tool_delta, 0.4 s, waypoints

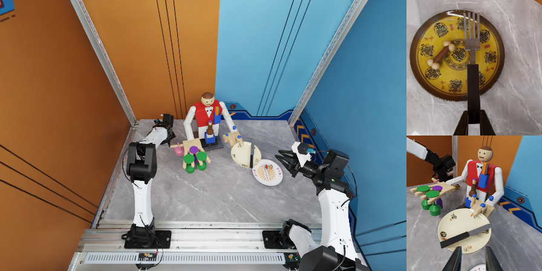R 318 591 391, -72 18 67, 66 -13 74, 26. L -247 817 663, -27 84 47, 82 -5 56, 14. Camera 885, -1 77 64, 100 1 0

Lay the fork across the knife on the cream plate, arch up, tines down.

R521492548511511478508 L509508409475489486486
